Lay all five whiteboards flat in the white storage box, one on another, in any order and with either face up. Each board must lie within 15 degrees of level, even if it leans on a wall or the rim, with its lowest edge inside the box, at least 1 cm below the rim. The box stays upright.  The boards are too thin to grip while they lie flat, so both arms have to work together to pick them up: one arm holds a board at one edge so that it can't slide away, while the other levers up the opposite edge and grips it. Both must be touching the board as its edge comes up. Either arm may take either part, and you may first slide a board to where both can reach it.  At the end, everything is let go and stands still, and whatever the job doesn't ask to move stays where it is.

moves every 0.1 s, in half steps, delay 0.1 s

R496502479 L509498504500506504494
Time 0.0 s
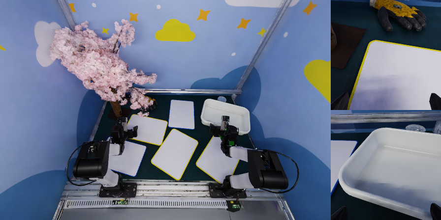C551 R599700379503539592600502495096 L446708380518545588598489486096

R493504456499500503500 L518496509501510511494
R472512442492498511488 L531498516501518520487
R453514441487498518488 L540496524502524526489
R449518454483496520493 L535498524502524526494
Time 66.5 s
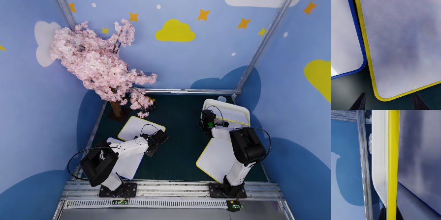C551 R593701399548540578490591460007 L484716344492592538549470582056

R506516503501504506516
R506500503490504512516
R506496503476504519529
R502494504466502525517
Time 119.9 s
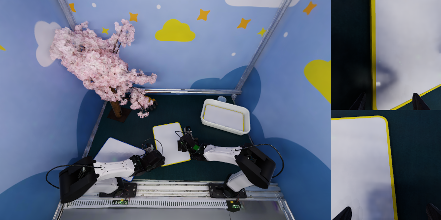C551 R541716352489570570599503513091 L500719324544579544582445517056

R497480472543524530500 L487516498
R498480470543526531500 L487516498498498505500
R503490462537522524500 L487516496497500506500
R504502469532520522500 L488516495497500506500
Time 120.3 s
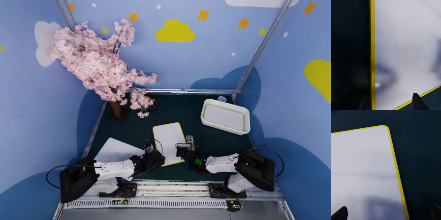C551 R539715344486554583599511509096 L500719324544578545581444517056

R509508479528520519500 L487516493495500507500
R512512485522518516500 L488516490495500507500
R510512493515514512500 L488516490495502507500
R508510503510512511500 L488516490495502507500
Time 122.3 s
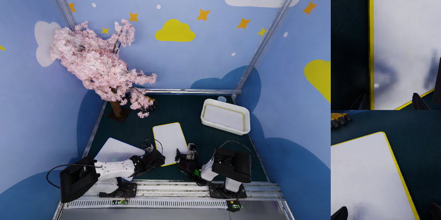C551 R539720341489538592598521503096 L501719325544577545581444517056

R507522492491496496500 L488516490495502507500
R507522492491496496500 L488516490495502507500
R507522492493498495500 L488516490495502507500
R508522494492498493500 L487516489495502507500
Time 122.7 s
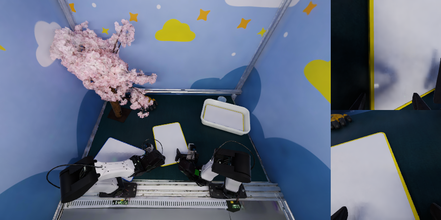C551 R539720341489537592598522502096 L501719325544577545581444517056

R488516490491496496500 L490514489495502507500
R470514486491496496500 L494514489493502508500
R458512484490494498500 L492516489493502508500
R453510484491492505500 L494516488490502507500
R460508489490490507500 L498512488491504505500
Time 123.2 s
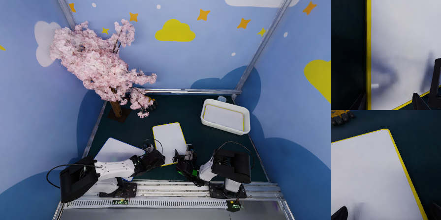C551 R536720340490539592598519503096 L501719325544577545581444517056

R453504488490488514500 L502510486490504503500
R441500486487482523500 L508506485491506500500
R428498483486478530500 L510502486492506497500
R428486483474476532500 L511502487493506499500
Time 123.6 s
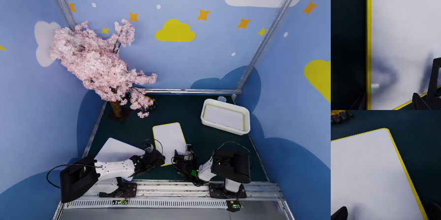C551 R536721340490539592598518503096 L501719325544577545581444517056

R429476485462474531500 L510502488493506499500
R428472483449472527500 L510502488493506499500
R426468484444472522500 L510502488493506499500
R429464485444472518500 L509502486493506499500
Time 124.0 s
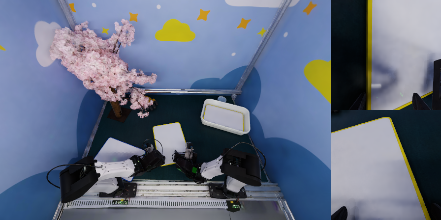C551 R535721339486552584598520504097 L501719325544577545581444517056

R430462482442470519500 L510502488493506499500
R432456482443470525500 L510502488493506499500
R431452480444470527500 L509504486491506500500
R435446480447468532500 L510502486493506499500
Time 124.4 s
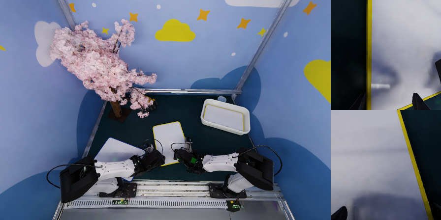C551 R535720339484576564598519502097 L501719325544577545581444517056

R440440480451466535500 L511502487493506499500
R441432479456466545500 L510502488493506499500
R446426479461464550500 L510502488492506497500
R450424479468464555500 L509502486492506497500
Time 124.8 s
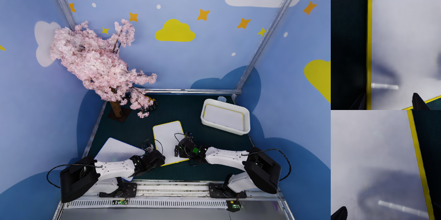C551 R534717338474586545596528501097 L501719325544577546581444517056

R454420481473464557500 L510502486492506497500
R460424485479464559489 L509504486491506500500
R468430485483466558489 L507506487491506500500
R471440488489466560478 L505506488491504500500
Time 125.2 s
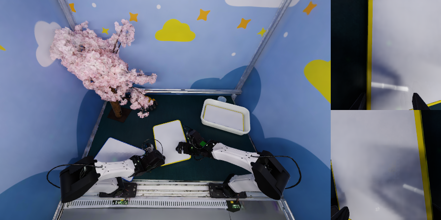C551 R535711337455584528588547501090 L501719325544577546581444517056

R473448487493468560484 L505504488494504501500
R472452490498468564473 L505504488494504501500
R469448493501468567481 L503504492494504501500
R469446496504468572471 L501504493495502503500
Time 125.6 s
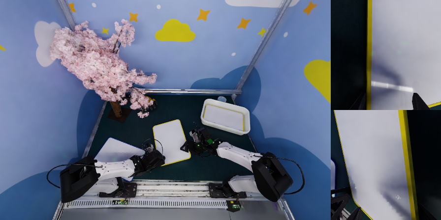C551 R537711336437576519577564498058 L501719325544577546581444517056

R469444496505468574480 L500504496
R476452497507470571470 L493498495496502502500
R481454499510474567480 L485492497499500503500
R484458499514478556476 L473482492
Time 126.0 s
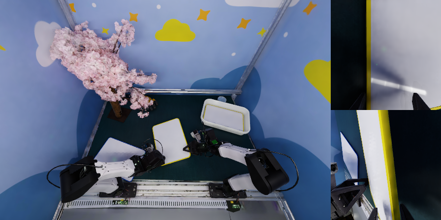C551 R537710336417555511555583498020 L501719325544578546581444517056

R488464499513482543484 L468470490
R496476502507490526491 L474468493
R502494499502496512494 L487462498
R499488498502496508494 L497464499
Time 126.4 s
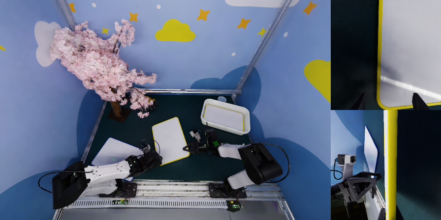C551 R535706336407536507537593506007 L495717323541579545582447519056

R499488498502498508494 L505458502
R499488498501498506494 L514448506503506492500
R499488498503498505494 L521444509503506489500
R500488500503496505494 L519446510504504491500
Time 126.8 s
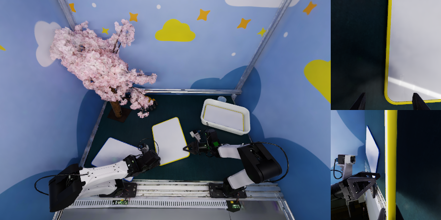C551 R535706336407535507536593505007 L493715322539581544584449520056

R500490500503496505494 L520446508504504491500
R500490500505496504494 L520448508504504491500
R498490501504496503494 L520452508506506490500
R496490502505498502494 L520458508506504490500
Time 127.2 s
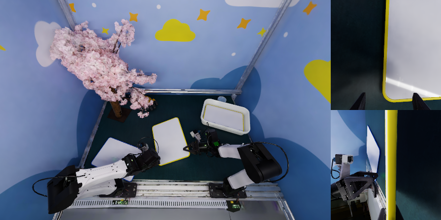C551 R535706336406534506535594504007 L493713322538582543584450521056

R496492502505498502494 L521462509506504490500
R497492504505498502494 L523462509505504488500
R497492504505498502494 L523460510505504488500
R497492504505498502494 L523460510507504487500
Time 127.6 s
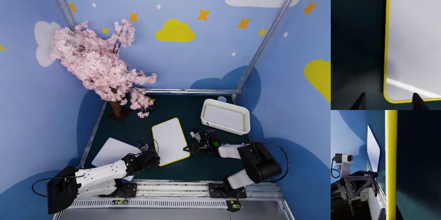C551 R535706335406534505534594504007 L492713322538582543584450521056

R498492505 L521464509505504488500
R498494505 L513478507503504494500
R498494505 L506490503
R499496503 L504498500
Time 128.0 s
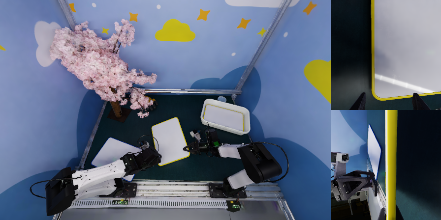C551 R535705336406534505534594506007 L495708323542579544582446518056

hold
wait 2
R503482501502504499494 L474500516502494504492
R505468502 L449500531502488508492
R505456502502506499494 L428500540504482512500
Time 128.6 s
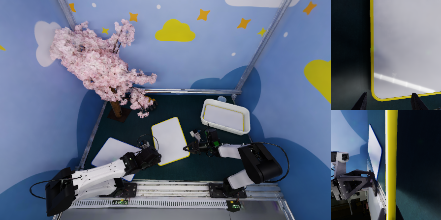C551 R535703335406533506533594507007 L493707326541579546582446520048

R518448504497518499494 L420506537501482515492
R529446503493528499494 L417512532499484519492
R536448504490534498494 L416516530497484520500
R539466502487540496494 L416516526497484520492
